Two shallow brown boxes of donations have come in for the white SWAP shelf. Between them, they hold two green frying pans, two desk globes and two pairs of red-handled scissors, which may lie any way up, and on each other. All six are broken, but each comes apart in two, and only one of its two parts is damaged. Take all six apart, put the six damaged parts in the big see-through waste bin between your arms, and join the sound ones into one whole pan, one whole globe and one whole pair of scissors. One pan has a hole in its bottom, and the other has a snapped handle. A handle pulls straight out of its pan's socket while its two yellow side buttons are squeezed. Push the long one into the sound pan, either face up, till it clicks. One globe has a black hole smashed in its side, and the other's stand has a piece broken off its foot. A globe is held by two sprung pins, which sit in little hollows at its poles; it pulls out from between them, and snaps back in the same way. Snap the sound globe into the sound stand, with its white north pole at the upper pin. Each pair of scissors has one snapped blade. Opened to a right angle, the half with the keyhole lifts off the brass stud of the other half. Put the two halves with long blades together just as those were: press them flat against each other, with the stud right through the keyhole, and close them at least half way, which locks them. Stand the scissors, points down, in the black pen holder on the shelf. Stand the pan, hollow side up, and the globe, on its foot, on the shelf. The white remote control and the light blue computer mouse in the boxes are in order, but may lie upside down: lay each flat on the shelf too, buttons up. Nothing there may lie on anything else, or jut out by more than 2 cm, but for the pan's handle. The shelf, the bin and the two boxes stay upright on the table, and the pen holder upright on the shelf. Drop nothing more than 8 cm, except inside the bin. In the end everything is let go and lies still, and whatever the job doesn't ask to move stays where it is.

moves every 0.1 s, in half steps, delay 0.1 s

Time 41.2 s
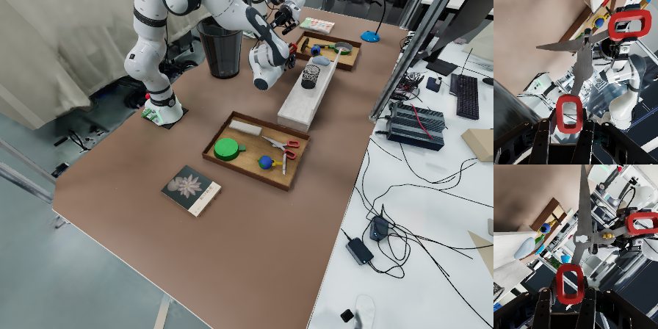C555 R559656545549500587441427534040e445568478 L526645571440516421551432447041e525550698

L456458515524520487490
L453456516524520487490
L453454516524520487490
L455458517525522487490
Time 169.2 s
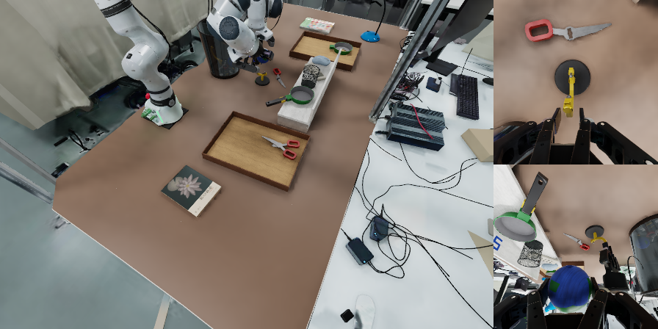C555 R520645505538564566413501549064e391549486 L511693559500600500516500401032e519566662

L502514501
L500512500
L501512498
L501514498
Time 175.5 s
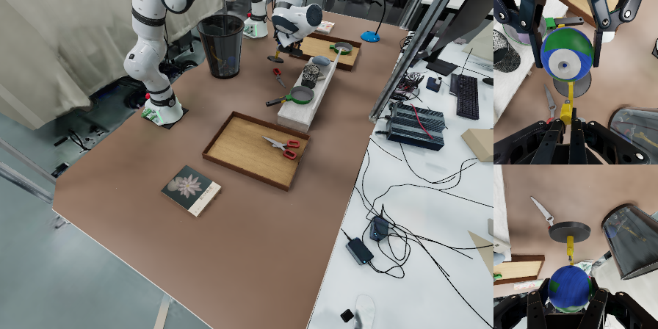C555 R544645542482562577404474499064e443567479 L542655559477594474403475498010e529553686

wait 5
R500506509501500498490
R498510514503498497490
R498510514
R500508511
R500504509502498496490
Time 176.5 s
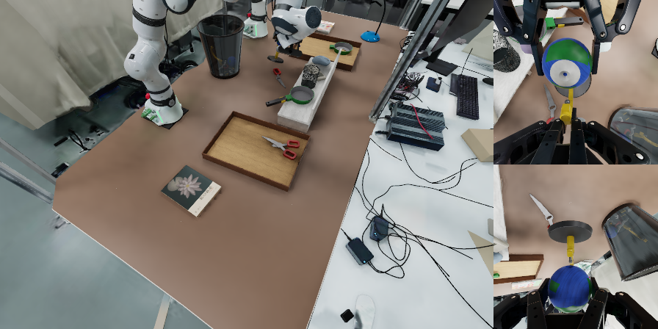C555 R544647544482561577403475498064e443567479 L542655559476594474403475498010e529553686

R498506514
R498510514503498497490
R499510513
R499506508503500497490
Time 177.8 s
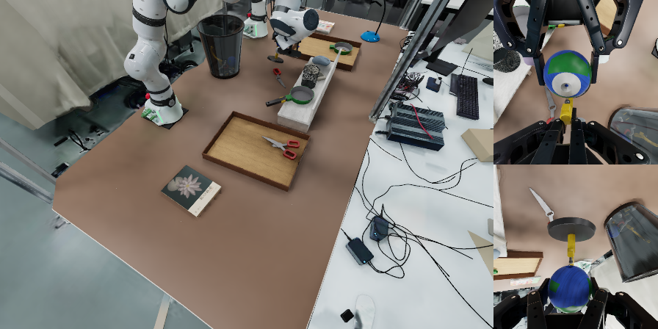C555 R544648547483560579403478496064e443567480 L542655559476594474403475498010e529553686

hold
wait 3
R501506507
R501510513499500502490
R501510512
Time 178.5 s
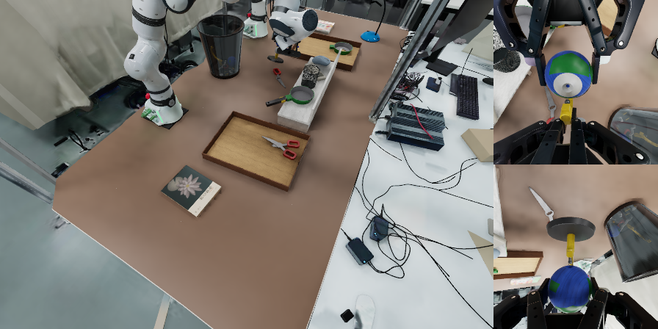C555 R543649548483559579403478496064e443567480 L542655559476594474403475498010e529553686

R500510509
R500508511
R499510513
R497512516
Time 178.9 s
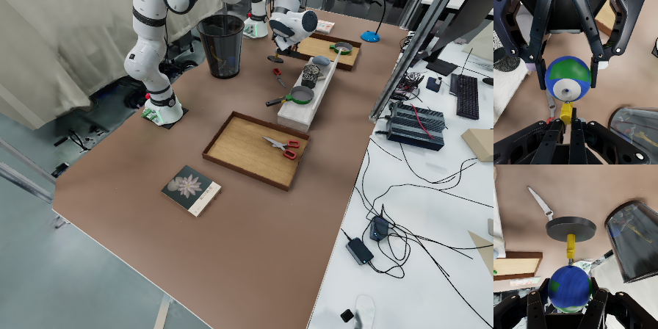C555 R543650549483559579403477496064e443567480 L542655559476594474403475498010e529553686

R497512516
R496510514
R498508510
L499504502
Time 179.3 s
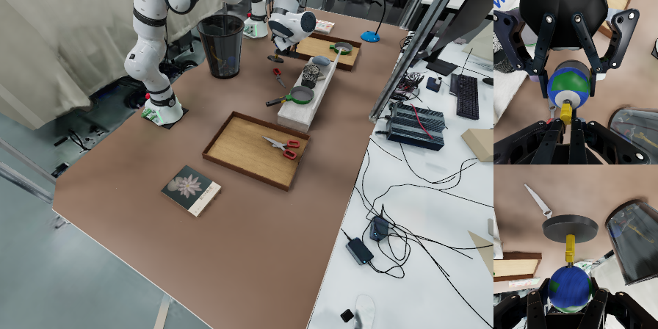C555 R543652552483560578403477496064e444568481 L542655559477593473403475498010e529553686

hold
hold
L500502500502500501540
L500500500500500500540
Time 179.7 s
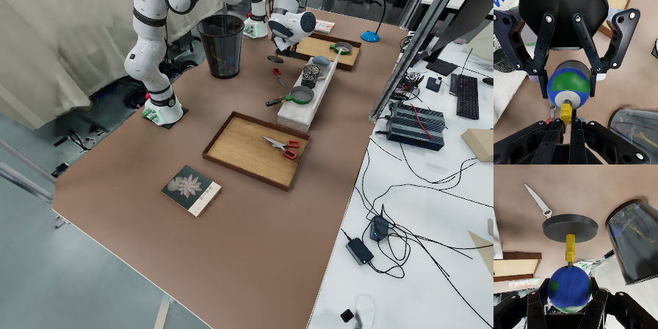C555 R543652552483560579403477497064e444568481 L542655559476593473403475498010e529553686

L500500500500500500540
L501502503500500500540
L501502503500502500532
L499500502500502500523
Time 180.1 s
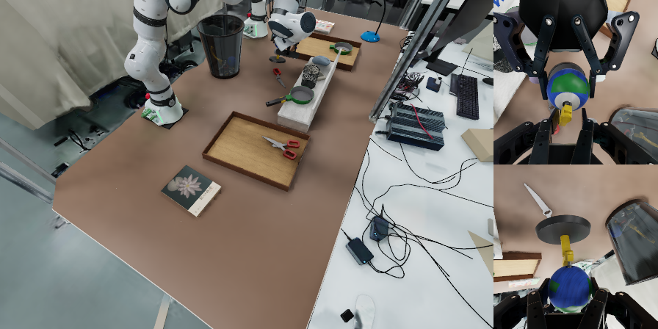C555 R543653552483560579403477496064e444568481 L542655559476593474403475498044e529553686

L499500502500500500514
L499500502502500501505
hold
hold
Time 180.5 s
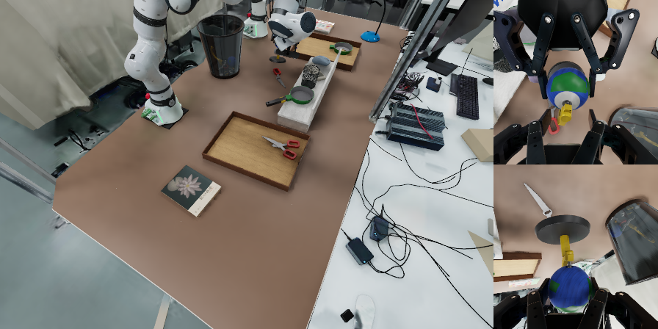C555 R543652552483560579403477496064e444568481 L542655559476594474403475498062e529553686

hold
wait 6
L506478505
L512458512
L526446529503496499500
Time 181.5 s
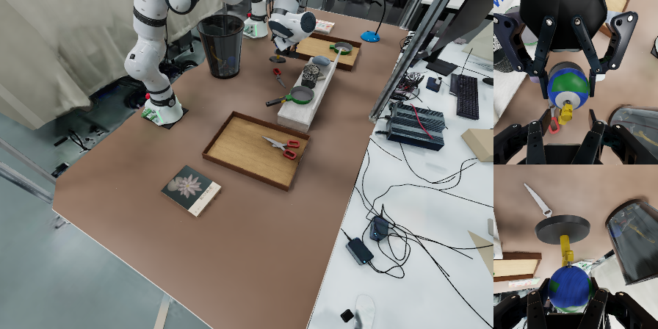C555 R543652552483559579403477496064e444568481 L543653559476594474403475498062e529553687

L535452540503492499500
R505490480 L544480544504488500500
R508482462501504498490 L547500546506486501500
R516486441500512496490 L549518546508486501500
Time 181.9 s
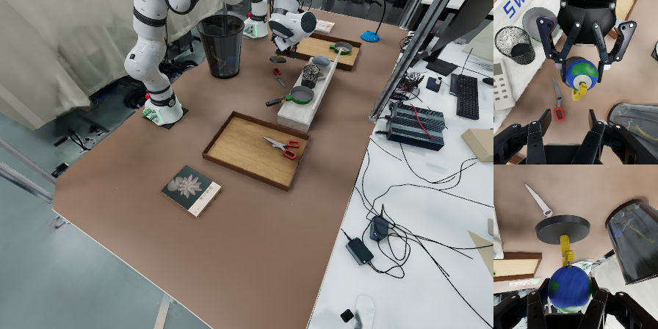C555 R543651550484559579403477497064e443567480 L551645567478594475404475491062e527551693

R515500439499520493490 L548522544506484501500
R516514441497524492490 L546524545506484501500
R515516443500526491490 L546524543506484501500
R516514439500526491490 L546522543506484501500
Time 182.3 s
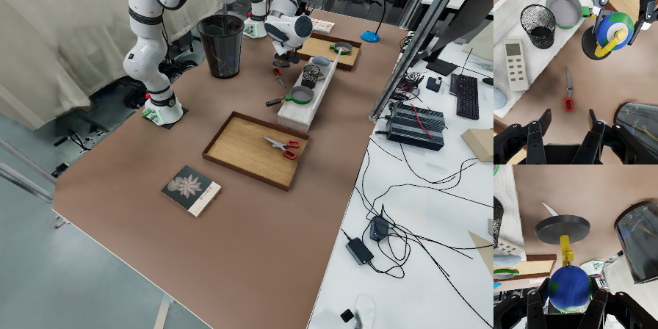C555 R547651537498561579402481512064e438564478 L561650576479595478406475479062e528551696

R517516438500526491490 L548522544507484499500
R516516439500524491490 L546524545507484499500
R517514442500524489490 L547524541504484500500
R516516439500526489490 L549524542504484500500
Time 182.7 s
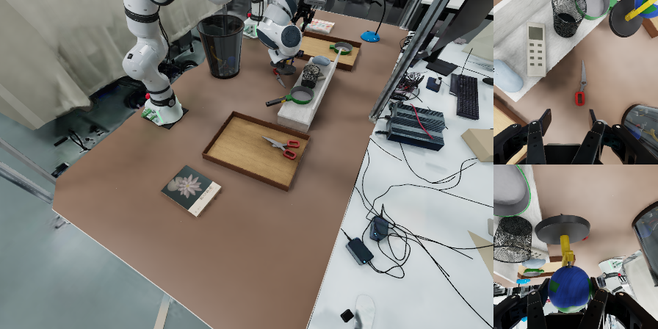C555 R551654524516560578405487530064e433560477 L571655585482596481409476466062e529550697

R516514439500526489490 L548524544505484498500
R516514441500524489490 L545522542507486499500
R516516439502524490490 L545522542506484501500
R517516438502526490490 L549524542504484500500
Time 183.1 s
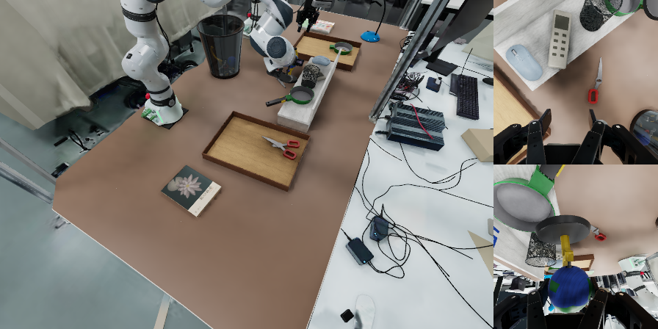C555 R555656511535558574412493547064e430559475 L582660593484597483414478455062e530550698

R517514438502526490490 L549526542505484498500
R518512440502524490490 L547526541505484498500
R517512442502524490490 L547524541507484499500
R517516438502524490490 L550524540505484498500
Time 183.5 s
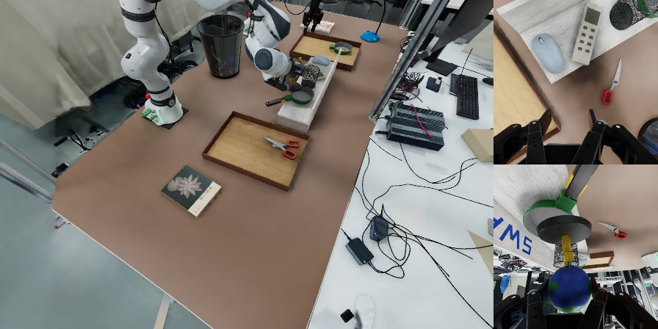C555 R559659498552553567422497562064e429558474 L592665602486598486420480444062e533551698

R518518440503524488490 L548526539505484498500
R519516438505524489490 L546526539505484498500
R520516437505524489490 L549526542505484498500
R517516442505522489490 L550524540505484498500
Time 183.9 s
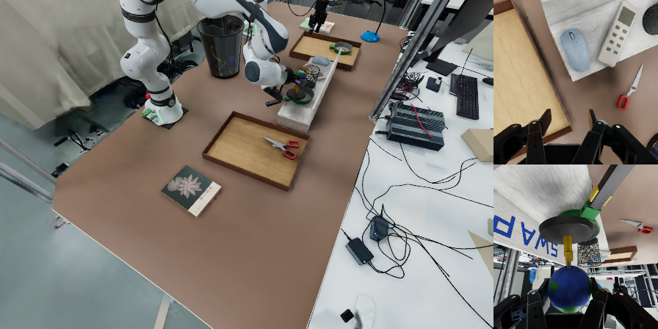C555 R563661484567547558434500575064e430559471 L602670611489599488427484433062e536551697

R518514447505522489490 L549524542505484498500
R514518454501518492490 L548524539505484498500
R512518459501516494490 L548524539503484497500
R510522474502510495490 L550526540503484497500
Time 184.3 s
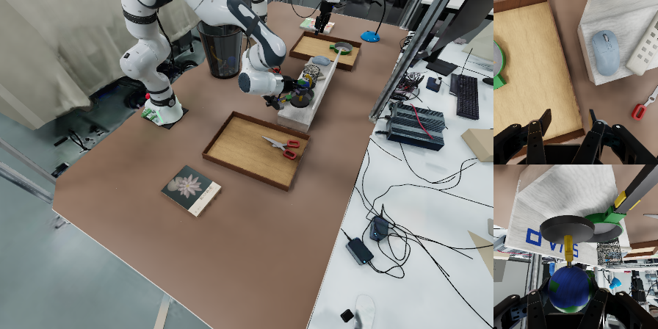C555 R566664473577540549446501584064e432561469 L613675620491599491436487425062e539552696

R507528484502508496490 L550526540505484498500
R504530491 L550526540505484498500
R503526497 L549522538505484498500
R503514499 L548524539503484497500
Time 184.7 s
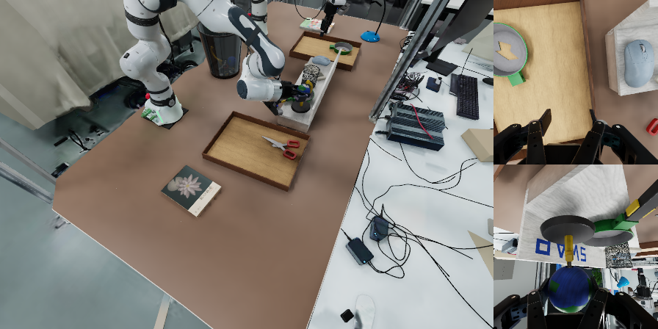C555 R567669470581538545450501587064e434563467 L623680629493600494445491417062e544554694

R502508501 L550524540503484497500
L550526540503484497500
L550524540505482498500
L551522538503482497500
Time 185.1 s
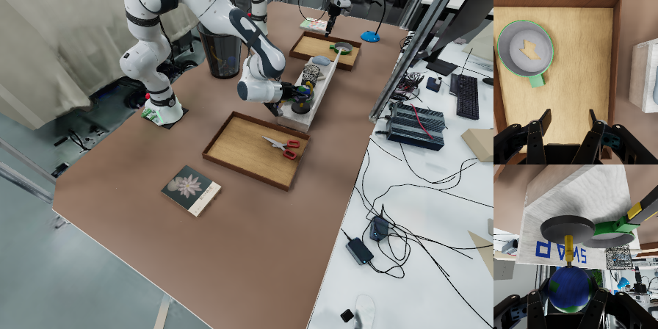C555 R568670470581538545451501587064e435563467 L633685637495600496456494410062e549556693

L551524538504484495500
L546524539503486497500
L542522534503486497500
L527512519501492498500
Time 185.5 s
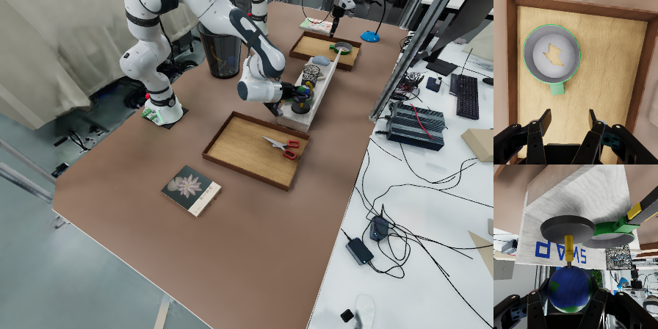C555 R568670470580538545450501587064e435563467 L643690646498600499467498406062e554559691

L520512514501494498500
L518512513501492498500
L522514514501494498500
L513516510501496498500
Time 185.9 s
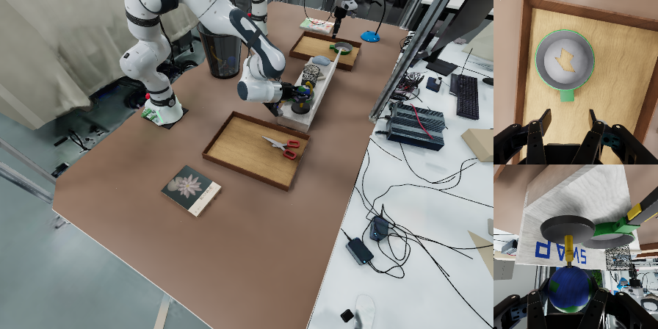C555 R568670470580538545450501587064e435563467 L648693650499600500472499404062e557561690

L507516503
L505516502
L505512502
L504510500
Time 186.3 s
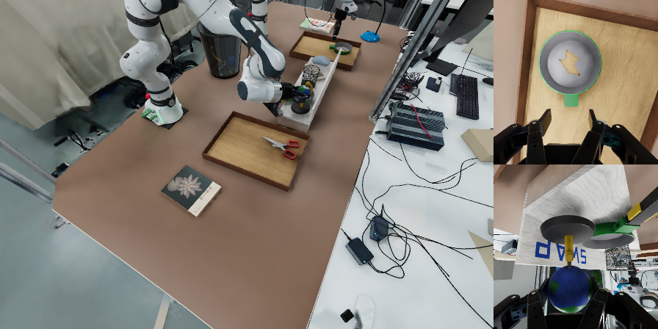C555 R568670470580538545450501587064e435563467 L649696651499600500474500404062e559562689

L503512499500498500500
L501516498
L501512498
L501504498
